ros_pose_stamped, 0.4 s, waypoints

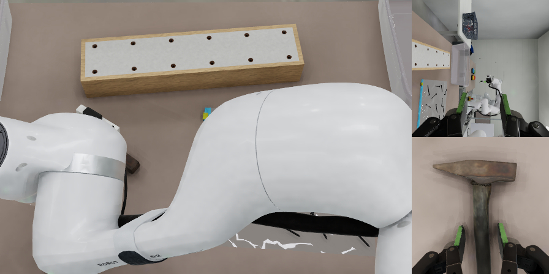R 334 180 16, 22 -13 -97, -50 -87 0, 45. L 482 292 276, 46 -89 -4, -2 -6 100, 45. Camera 15 -10 854, 45 -1 -89, -1 -100 0
right_pose: {position: {x: 0.3341, y: 0.1800, z: 0.0155}, orientation: {x: 0.958, y: -0.256, z: 0.124, w: 0.036}}
right_gripper: {position: 0.0453}
left_pose: {position: {x: 0.4823, y: 0.2916, z: 0.2764}, orientation: {x: 0.706, y: 0.154, z: 0.177, w: 0.669}}
left_gripper: {position: 0.0453}

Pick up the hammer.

right_pose: {position: {x: 0.3342, y: 0.1799, z: 0.0153}, orientation: {x: 0.958, y: -0.256, z: 0.125, w: 0.036}}
right_gripper: {position: 0.0002}
left_pose: {position: {x: 0.4822, y: 0.2914, z: 0.2763}, orientation: {x: 0.705, y: 0.154, z: 0.177, w: 0.669}}
